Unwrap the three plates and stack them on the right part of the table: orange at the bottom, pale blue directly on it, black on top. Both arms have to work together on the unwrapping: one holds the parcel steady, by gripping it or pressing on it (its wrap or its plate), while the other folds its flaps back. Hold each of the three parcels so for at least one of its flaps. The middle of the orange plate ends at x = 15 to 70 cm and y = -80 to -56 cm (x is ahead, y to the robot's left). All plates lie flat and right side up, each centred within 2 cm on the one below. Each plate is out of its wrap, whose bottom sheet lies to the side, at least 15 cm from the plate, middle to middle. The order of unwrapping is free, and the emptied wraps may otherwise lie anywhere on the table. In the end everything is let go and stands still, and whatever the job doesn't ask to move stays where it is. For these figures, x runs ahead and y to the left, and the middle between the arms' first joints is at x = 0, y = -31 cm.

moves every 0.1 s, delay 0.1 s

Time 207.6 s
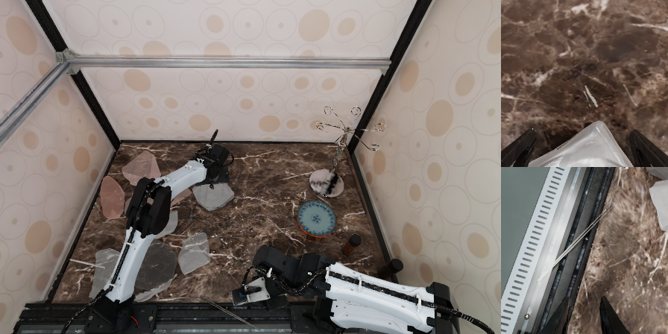C551 R506695289450587494469489594027 L464721408488587547598502520094

L515489478502498497500
L515489478502498497500
L515489478502498496500
L515489477502498496500
L515489477502498496500
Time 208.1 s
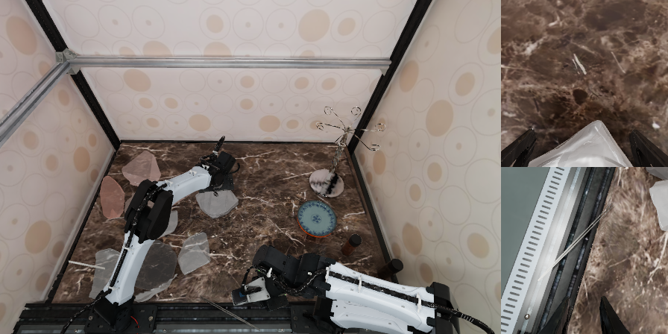C551 R506695289450587494469489594027 L469721399488587547598503519094

L516489477502498496500
L515489478502498496500
L514489478502498496500
L513489479502497496500
L512489480502497496500
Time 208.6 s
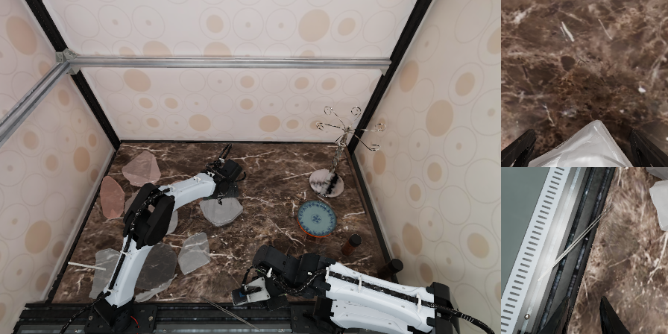C551 R506695289450587494469489594027 L474721391488587547598503519094

L512489482502497496500
L510489483502498496500
L509489485502498496500
L506489488502498496500
L505489492502498496500
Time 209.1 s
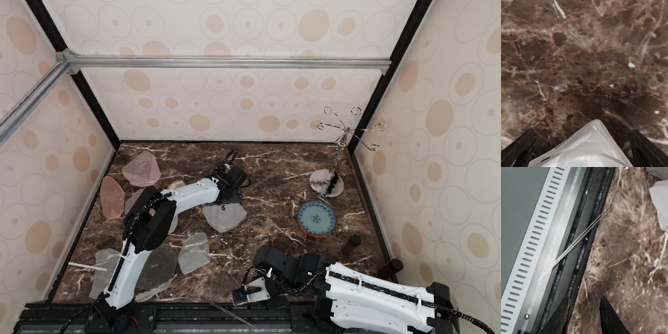C551 R506695289450587494469489594027 L477721385488587547598503519094

L502485498502498497500
L501481503502498497500
L500465504502498497500
L500449506502498497500
L501454505503498496500
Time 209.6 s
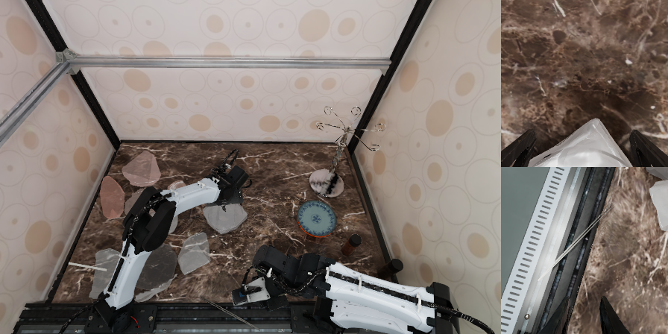C551 R506695289450587494469489594027 L478717385488587547598503519094

L500464501502499497500
L497478497
L497483498
L499483500502499497500
L500482501502499497500
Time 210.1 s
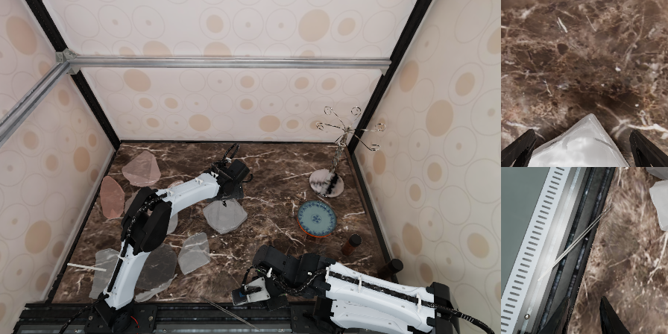C551 R506695289450587494469489594027 L478712385488587547598503519094

L500483502503499496500
L500486502502499497500
L500492501501499497500
hold
L500504500
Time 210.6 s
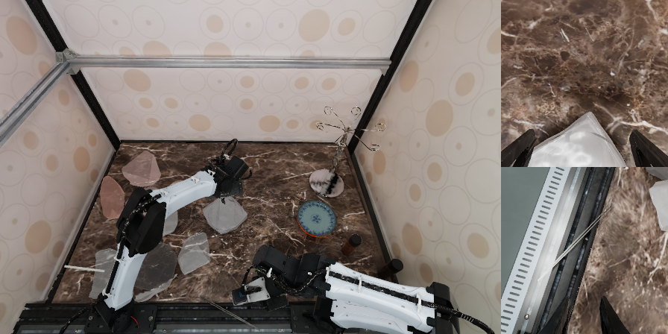C551 R506695289450587494469489594027 L478707386490586549598500520094

L501504499
L501503499
L501503500
L500503500
L500503500
L500503500
L500503500
L500503500
R497500514499507499540 L498488498
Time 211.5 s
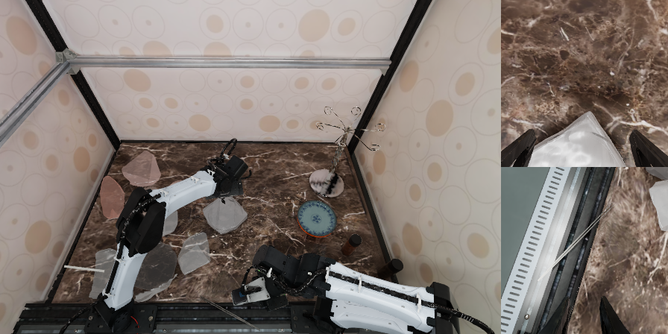C551 R506695289450587494469489594027 L478707386491587549598499520094

R493500527498514497540 L496473497
R492500525498512497540 L496473497
R488495526498512498533 L490462494501499498500
R488494528498514499524 L483458489501498497500
R487491533498516500508 L477454486500498497500
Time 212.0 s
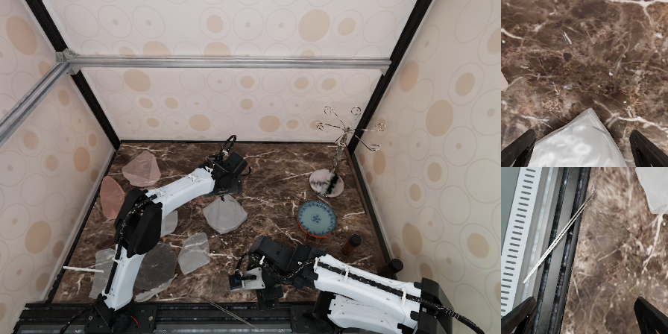C551 R505697297455589498481493598094 L477701385491587549598499521094

R486493534497517499500 L471460481499497497500
R487494534497517498500 L467470476497497497500
R487495534497518498500 L464479472496497497500
R487495535497518498500 L463484472496497496500
R488496535497518497500 L464485472497497495500
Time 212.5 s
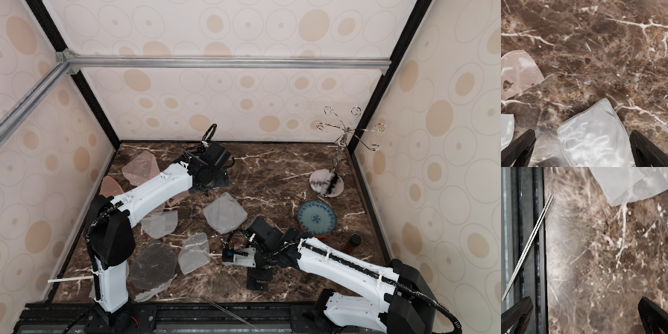C551 R501697311458591504505498600098 L465685378494587549596492526094

R488496535497518497500 L464486473497497495500
R488496535497519497500 L465488473498497494500
R489497536497520497500 L465491473498497494500
R490498535497519497500 L467494474498498494500
R490499538496521496500 L471496477499499495500
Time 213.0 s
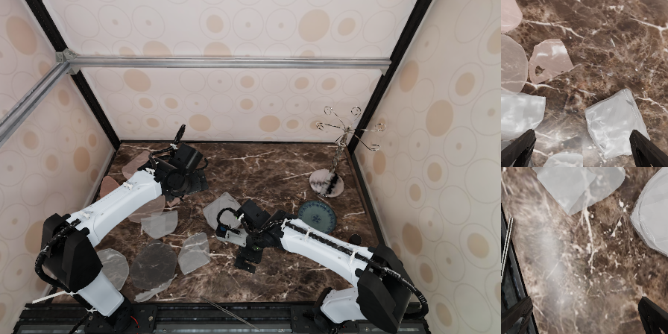C551 R497697324463593508525501597098 L450681369497588547594486532094

R489499541495522495500 L473498479499500495500
R492499532496518496500 L483499485499501496500
R494501532495519495500 L493499493500502498500
R495502532494521494500 L501500498500503499500
R495502529495518495500 L502502499500503500500
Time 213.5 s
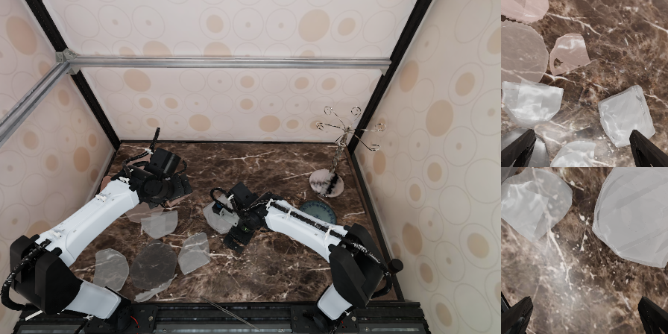C551 R493696338469594513546503588098 L441679362500589546591481536094

R495504531495520494500 L502502499500503500500
R496505531494521493500 L501502499500503501500
R496503528495518494500 L501502499
R497506530494520494500
R498507530493521493500
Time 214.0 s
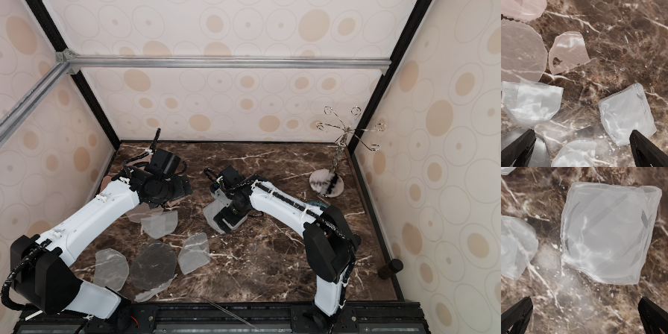C551 R488697352476596515565505576098 L441680362501589546592481535094

R497506526494518493500 L501498500
R499508525494518493500 L501498500
R502509519493517493500
R501508521494517493500
R502509517494514494500
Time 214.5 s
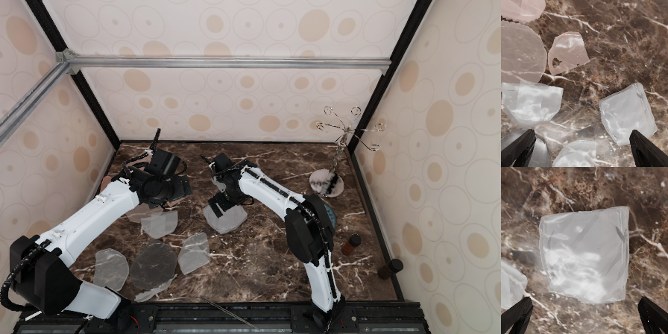C551 R485698366483597515581506558098 L441679362501589546592481534094

R504510511495512494500
R504511507495510494500
R504511506496509494500
R503510507496507495500
R504511506496507495500
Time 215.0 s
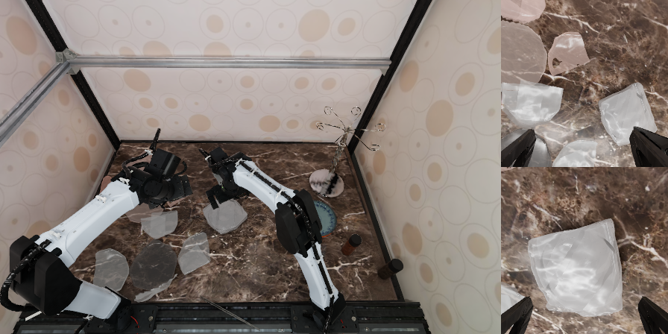C551 R484699370486598513587505550098 L441679362501589546592481534094

R504510506496507495500
R504510506497507495500
R504510504497505495500
R505509501497504495500
R505508499497503496500
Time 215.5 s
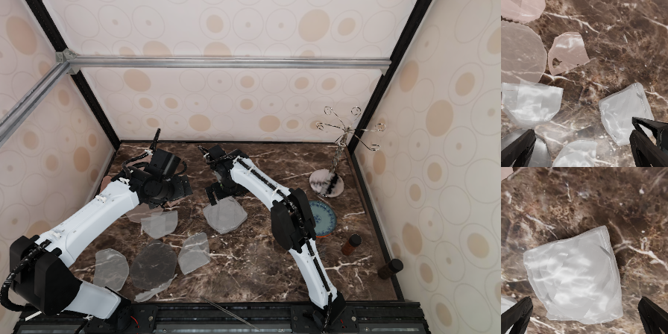C551 R483701373489599512589505544098 L441679362501589546592481534094

R505507499498502496500
R505507499498502496500
R505507499498502496500
R504506499499501497500
R503504499
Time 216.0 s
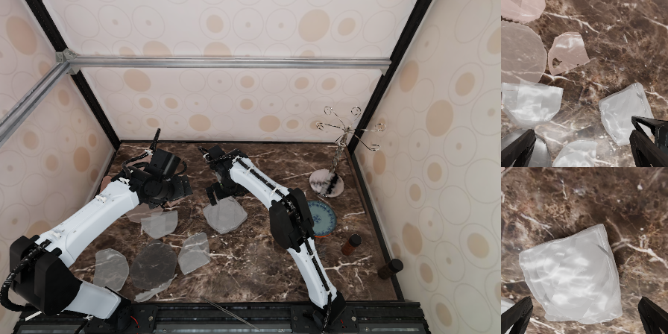C551 R484702373491599511590503543098 L441679362501589546592481534094

R501502500
hold
hold
hold
R500511500
R500519500499501500500
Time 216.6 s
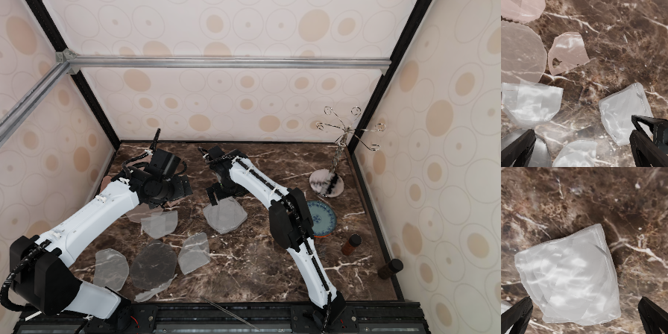C551 R485702374492599511590503543098 L441679362501589546592481534094

R501525500
R499523502
R498519504
R497515504
R498513503
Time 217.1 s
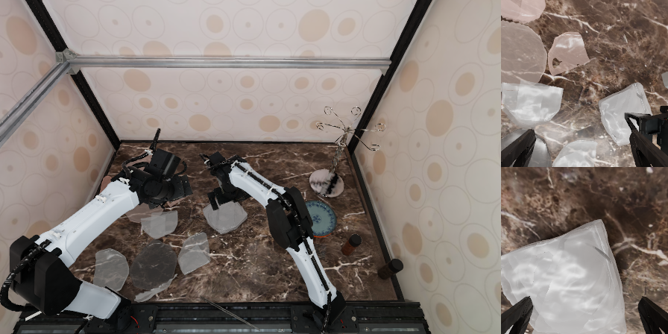C551 R485710373493599510591502542098 L441679362501589546592481534094

R498511502
R499511502
R499511502
R499511501
R499510501
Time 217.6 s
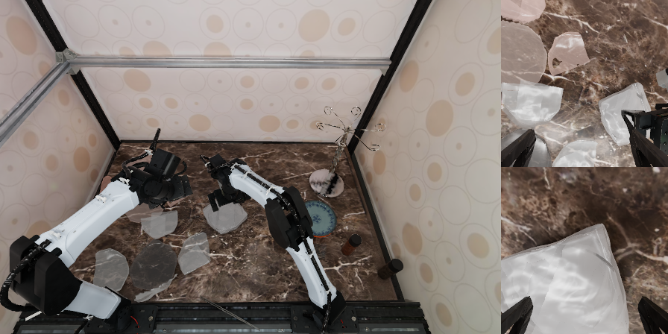C551 R485713373493599511591502542098 L441679362501589546592481534094

R499508501
R500506500500500500495
R500505499500500500495
R500505499500500500494
R500504499500500500494
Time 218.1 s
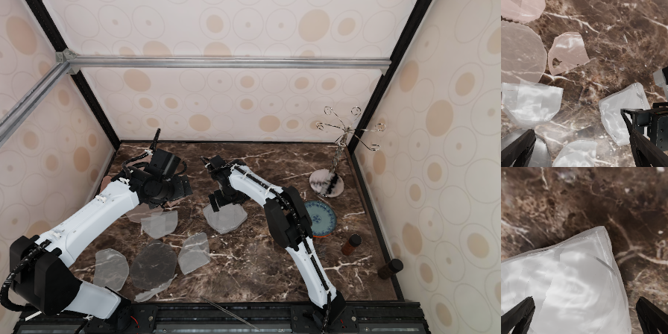C551 R485714374492599511591502542093 L441679362501589546592481534094

R500504499499500500494
R501504499499500500494
R501504499499500499494
R502504499499500499494
R503503499499500499494
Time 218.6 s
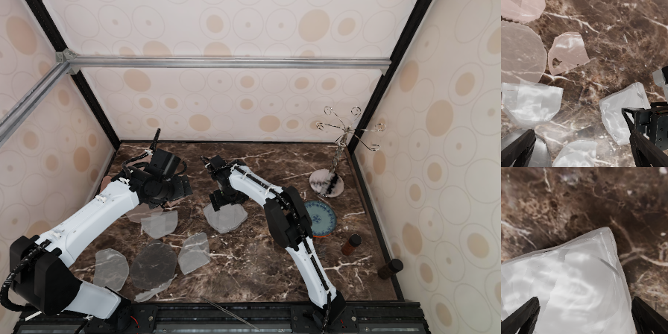C551 R484714374491599511591503542083 L441679362501589546592481534094

R503503498499500499494
R502504498499500499494
R502504498500500499494
R502503498500500499494
R501503498500500499495
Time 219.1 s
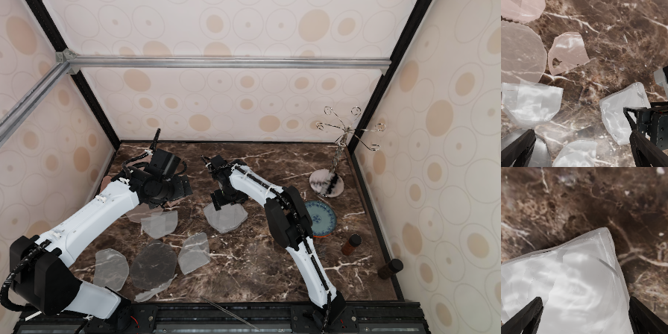C551 R485714374491599511591504541078 L441679362501589546592481534094

R502503498499500498507
R502503498
R502503498
R501503499
R501503500
R502503500
R502503500
R502503500
R502503500
R502503500
R501502500
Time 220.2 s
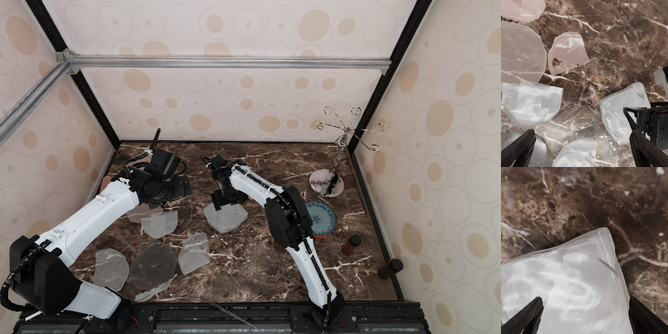C551 R485714374491599511591504541078 L441679362501589546592481534094

R501502500
R501502500
R502502500
R502499500499500500500
R502497500499500501500
R502494500495500504500
R501491499491499507500
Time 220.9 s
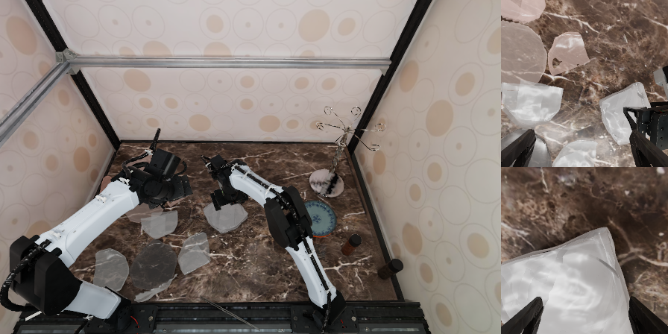C551 R485714374491599510591504541078 L441679362501589546592481534094

R501489499487499511500
R501487499485499515500
R500487497484498516500
R497487496485496517500
R494488494489496514500
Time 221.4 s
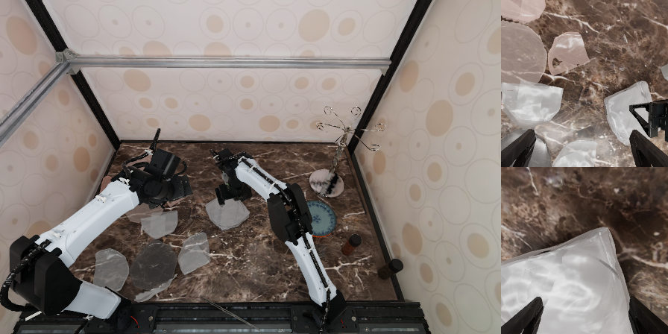C551 R487713376482598496591518536078 L441679362501589546592481534094

R493489492493495511500
R492490492495496508500
R493491492496496507500
R492491493496496507500
R492491493497496507500
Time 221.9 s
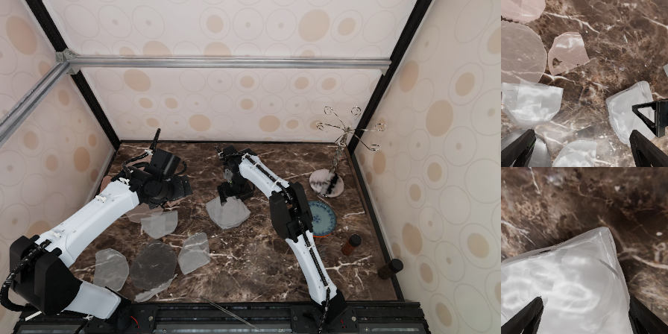C551 R488713376479597492590523537078 L441679362501589546592481534094

R493491495498497506500
R493491495498498506500
R493492496499499505500
R494493498500499504500
R495493499
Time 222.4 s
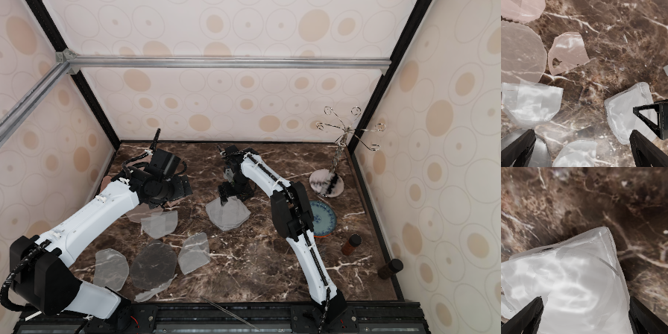C551 R488712376475596489589527537078 L441679362501589546592481534094

R496494499
R497494500
R497495500
R498495500
R499496501
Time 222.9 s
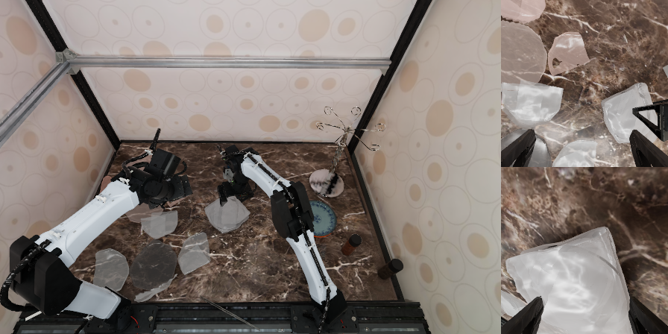C551 R487712375473596488588529537078 L441679362501589546592481534094

R499496501
R499496502
R499496502
R499496502
R500496503
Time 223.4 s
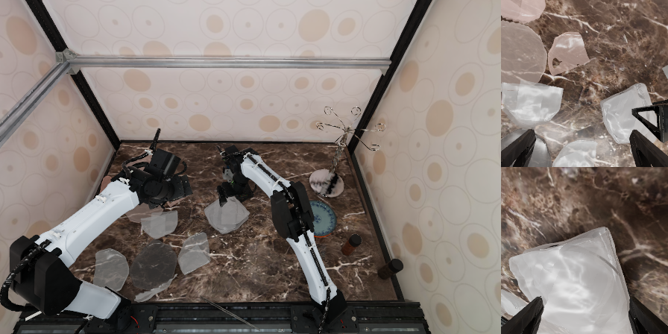C551 R486712375473596488588529538077 L441679362501589546592481534094

R501496503
R502497504
R502497503
R501497503501501499521
R501497503501501499521
R501497503501501500513
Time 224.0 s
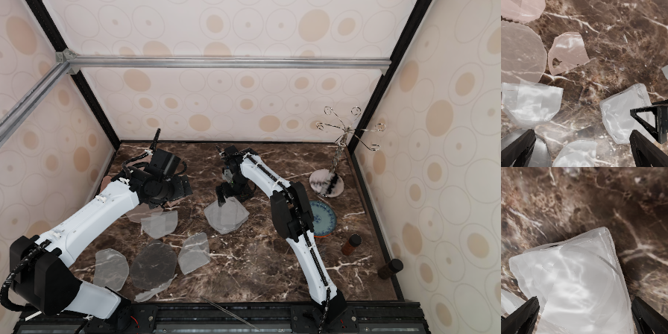C551 R486712374474596488588529538097 L441679362501589546592481534094

R501497503
R500497503
R500497503
R503486503
R507478503
R506481501
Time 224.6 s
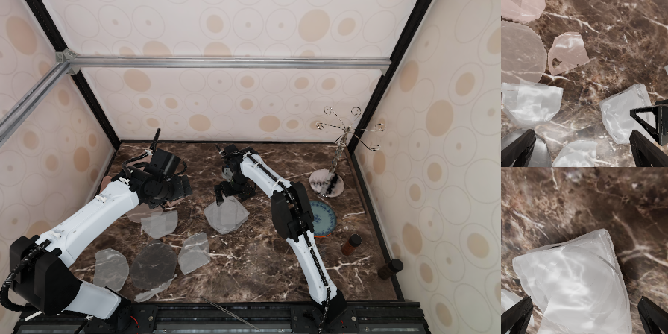C551 R486710375473596490588529538097 L441679362501589546592481534094

R506489499
R506499497
R505502497
R503502499
R503502499
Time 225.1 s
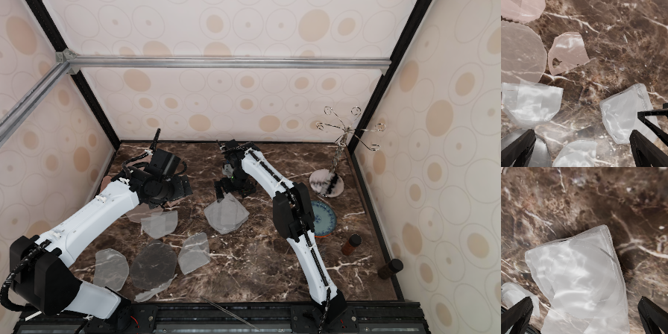C551 R487705375473596490588529538097 L441679362501589546592481534094

R502502500
R501502500
R501502499
R500502499
R500502499
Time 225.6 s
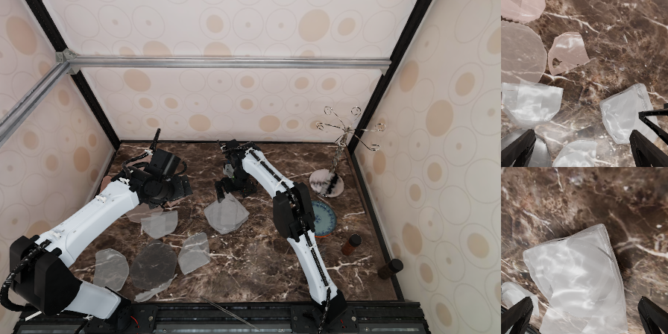C551 R487705376473596490588529538097 L441679362501589546592481534094

R500502499
hold
hold
R500502499
R500502499
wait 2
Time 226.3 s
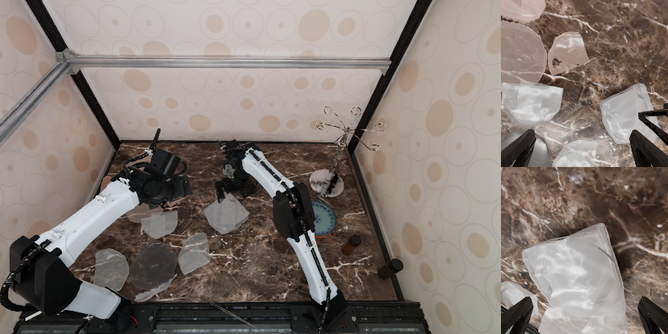C551 R488706375473596489588529538098 L441679362501589546592481534094

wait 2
R504491492504498497500
R509481483507495494500
R515475475512492490500
R515471472518489488500
R513477471520488486500 L507500503497506495495
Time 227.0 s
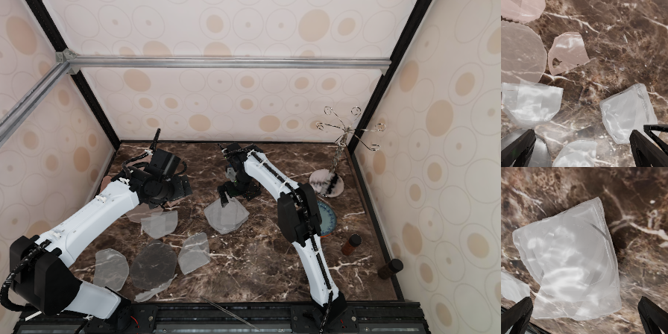C551 R492702369480598492588521542098 L441679362501589546592481534094

R512485475521488485500 L514501505494512491495
R511492483521488484500 L522502507492517487490
R511495487522489484500 L526502508492521485490
R509495490522489484500 L529504507491523484490
R507492491523489484500 L530504505491524484490
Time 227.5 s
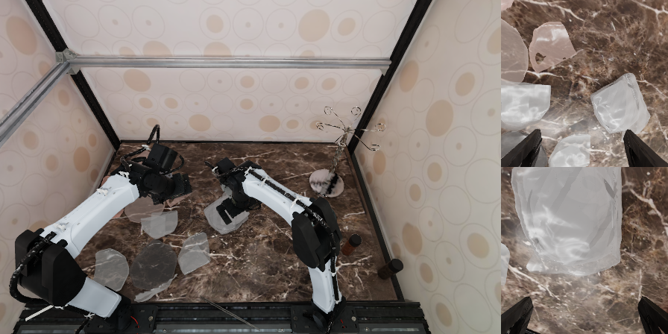C551 R497696353499599513579493561098 L446681364519591537593472522079

R503491494523489484500 L531504506491524483490
R502491495523489484500 L531505504491524483490
R501492497523490484500 L530505504491524482490
R501492498523490483500 L530506503491524482490
R498491501523490483500 L530507503491524481490
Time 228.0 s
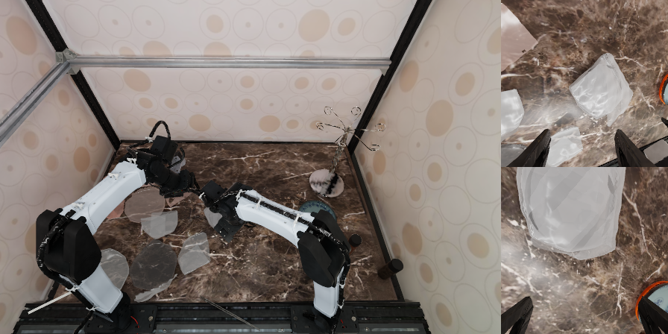C551 R496695347512593534565467568098 L454684367539590521591459505063

R496490503524490484500 L529508502491524481490
R494489504524490484500 L529511502491524481490
R493489505524490484500 L528512501491524481490
R489489508524490484500 L528517500491524480490
R487492510524490483500 L527520499490523480490
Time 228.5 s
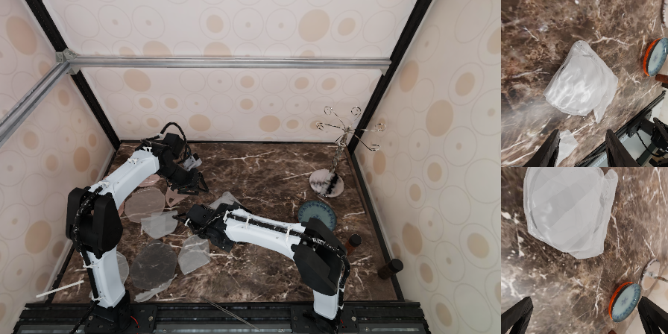C551 R493692344520580557545441567098 L463690370557582498581443488045

R487496512522491483500 L523524498491520481490
R488500511519493484500 L518524497493516484490
R490501511516494486500 L514520496494512486490
R491499510514495489500 L512515498495510488490
R493499508511497492500 L510507500497507489490
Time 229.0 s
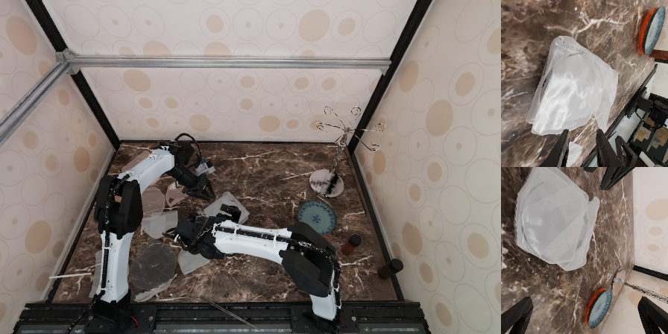C551 R488690346523563575527422557098 L470702371566571477568430478025

R492501507510497492500 L508507499498504491490
R490503507510497491500 L505507497497503493490
R489504507510497491500 L505509497497502494491
R489502507510497492500 L505512498496502494495
R488500507510497493500 L505513498496501494500
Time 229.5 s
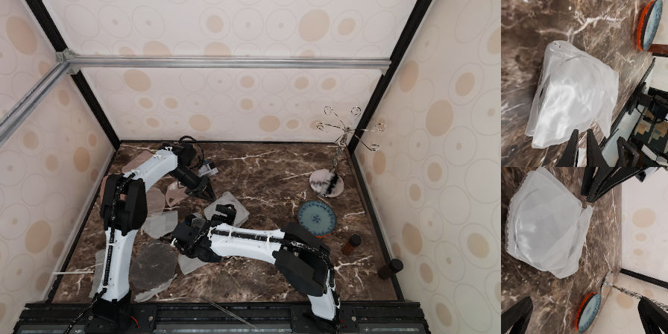C551 R486690347523557579519418553098 L471704371567569475565428475010

R488498507510497494500 L505514498496501494500
R487499507509497494500 L504513498497501494500
R490500505508498495500 L504510498497501495500
R492500504507499496500 L504509497497501495500
R493500503506500497500 L504507498497500495500
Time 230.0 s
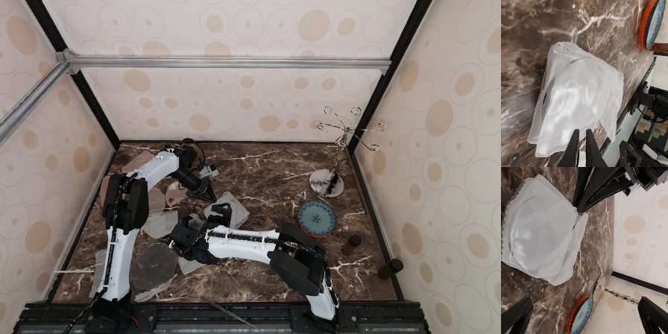C551 R483690349523551583514414549098 L471707371568569474564427475009

R494501503505500497500 L504506497497500495500
R494501503505500497500 L503506497496500495500
R494500502505500498500 L503505497496500495500
R495500502504500499500 L503504498497500496500
R496498502 L501503498498500497500
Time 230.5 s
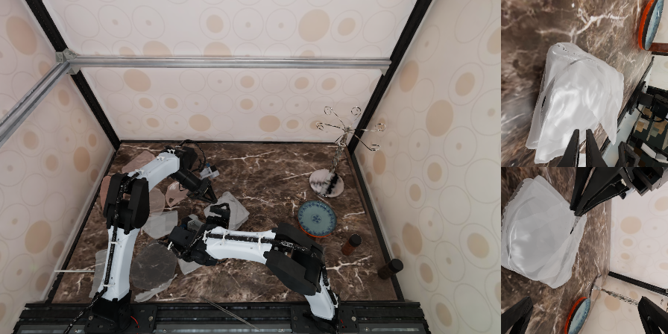C551 R482691349524548585511412547098 L472708371570566472562425476009

R498497502
R499498501
hold
hold
hold
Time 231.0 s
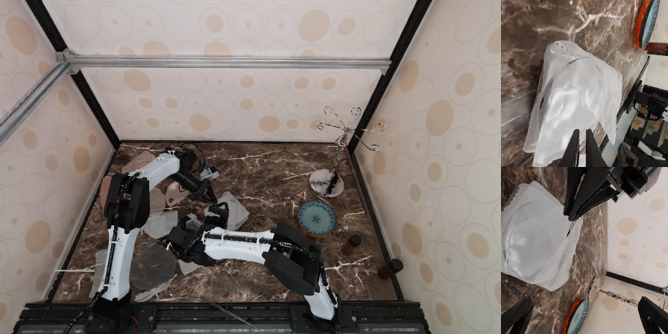C551 R482690350523546586511411545098 L472708371571564472560424476009

hold
L500506502500502501500
L500511503
L501513504500503501500
L500510503
L501505504
L500501503
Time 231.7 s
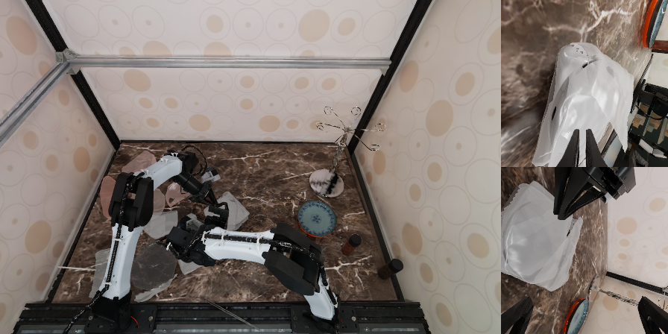C551 R482690350523546586511411545098 L472713371571564469559423476009

L499503503
L498506504
L497508504
L496509505
L496509504
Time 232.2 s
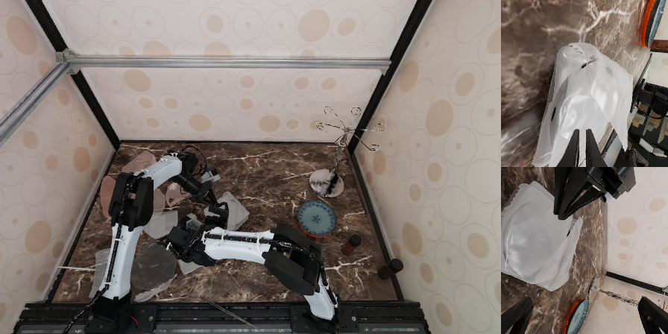C551 R482690350523546586511411545098 L473713371571563469558422476009

L496509504501501503500
L496509504502501504500
L496509504502501504500
L496509504502501504500
L496509504502501504500
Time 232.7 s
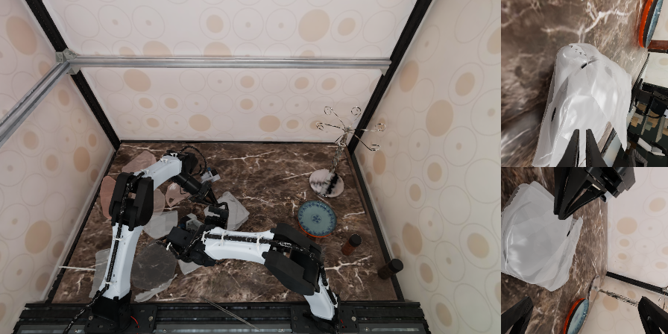C551 R482690350523546586512411545098 L473713371572562469557421477009

L496509504502501504500
L496508503502501504500
L496508502501500503500
L496508502501500503500
L497508502501500503500
